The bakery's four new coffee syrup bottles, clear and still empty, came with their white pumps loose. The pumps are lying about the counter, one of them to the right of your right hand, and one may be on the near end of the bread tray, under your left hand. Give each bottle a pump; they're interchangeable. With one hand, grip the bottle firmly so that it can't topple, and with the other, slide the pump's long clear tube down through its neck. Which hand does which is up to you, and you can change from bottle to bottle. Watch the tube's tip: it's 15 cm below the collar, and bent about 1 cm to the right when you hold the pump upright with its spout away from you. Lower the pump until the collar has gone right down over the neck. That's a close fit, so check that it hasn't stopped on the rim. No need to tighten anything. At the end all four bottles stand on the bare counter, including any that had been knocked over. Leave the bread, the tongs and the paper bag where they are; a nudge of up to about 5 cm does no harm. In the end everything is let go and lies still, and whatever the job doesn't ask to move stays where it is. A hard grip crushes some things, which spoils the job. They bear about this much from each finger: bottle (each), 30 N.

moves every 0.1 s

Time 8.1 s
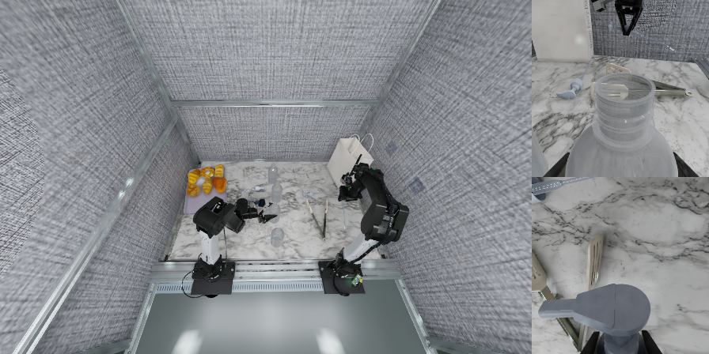C552 R606696362487599505599513500029 L512698347598508519519497402065

R459465502517491507500 L499502499
R468469504515493506500 L499502499
R468468503516493506500 L500502499
R466469503516493507500 L500502499
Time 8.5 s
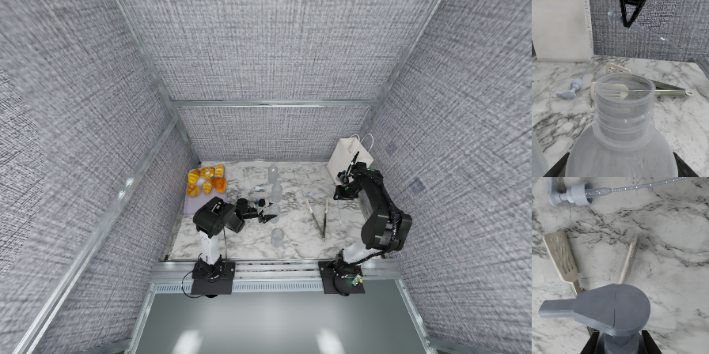C552 R596689362482597513598517509029 L512698347598508519519497402065

R459466502518491507500 L500502499
R456460503520490508500 L500502499
R456459504521491509500 L500502499
R458460504520492509500 L500502499
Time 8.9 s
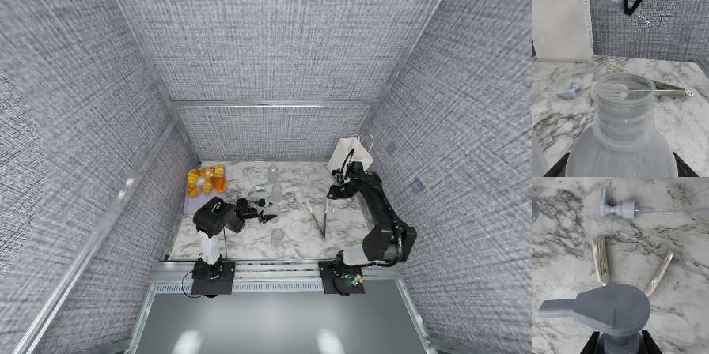C552 R584681361475594524595519523029 L512698347598508519519497402065

R457461503519492510500 L500502499
R457460503520491510500 L500502499
R458460503520491510500
R458459502520491510500
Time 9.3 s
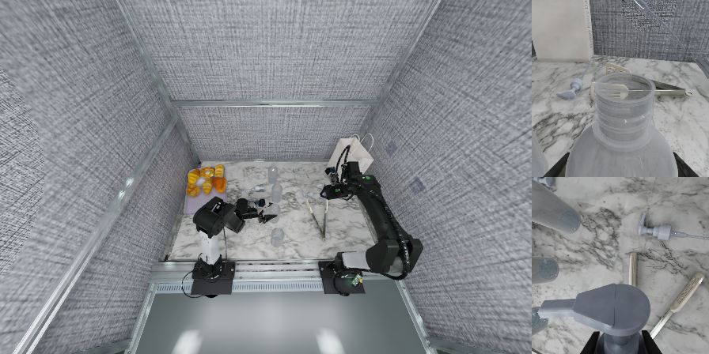C552 R572673359467588534591521535029 L512698347598508519519497402065

R458457502521491511500 L500502499
R460458502520491511500 L500502499
R460456502521491511500
R459454502522491511500
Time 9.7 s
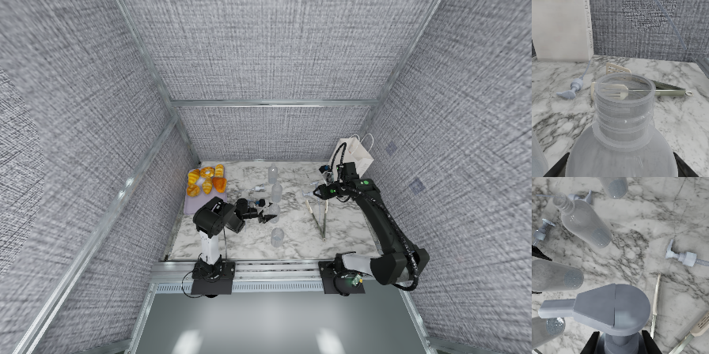C552 R560665358457581541586522546029 L512698347598508519519497402065

R460455502521491511500
R460453501522491512500
R460451501522491513500
R461452500522491513500
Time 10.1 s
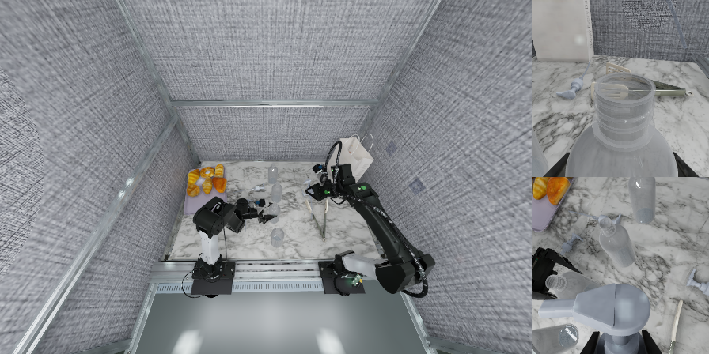C552 R549658357448572546579520558029 L512698347598508519519498402065

R461448500523491513500
R460447499523490513500
R463448499523491513500
R464447499523491513500
